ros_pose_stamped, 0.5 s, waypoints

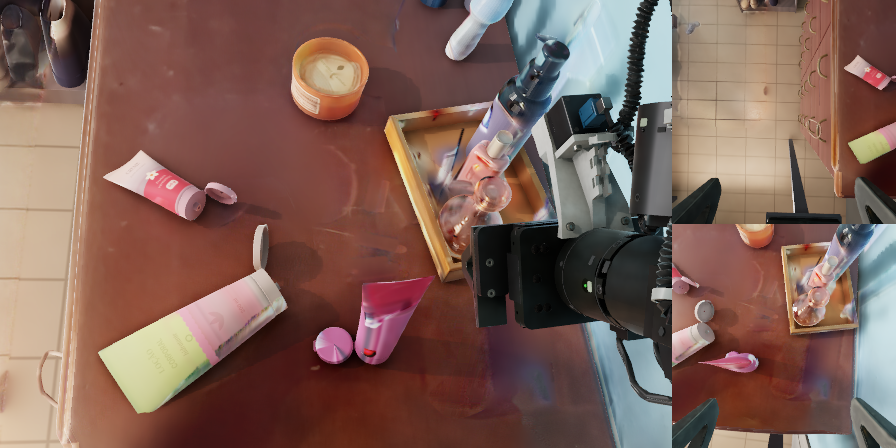R 237 -232 232, 54 4 -84, 10 -99 1, 94. L 276 282 293, 44 1 -90, 2 -100 0, 94. Camera 7 6 699, 48 -17 -86, -8 -99 15
right_pose: {position: {x: 0.2366, y: -0.2315, z: 0.2324}, orientation: {x: -0.958, y: -0.050, z: -0.282, w: 0.009}}
right_gripper: {position: 0.0940}
left_pose: {position: {x: 0.2761, y: 0.2816, z: 0.2928}, orientation: {x: -0.975, y: -0.008, z: -0.224, w: 0.003}}
left_gripper: {position: 0.0940}

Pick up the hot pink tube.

right_pose: {position: {x: 0.2155, y: -0.1601, z: 0.1187}, orientation: {x: -0.884, y: -0.115, z: -0.448, w: 0.061}}
